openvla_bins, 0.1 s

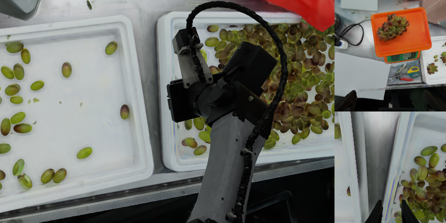R 23 -37 1053, -36 -16 92, 92 -23 32, 29. L -534 104 504, -35 -49 80, 93 -5 37, 93. Camera 1054, 39 2 -92

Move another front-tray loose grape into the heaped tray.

117 129 124 130 127 130 81 128 128 128 128 128 128 255
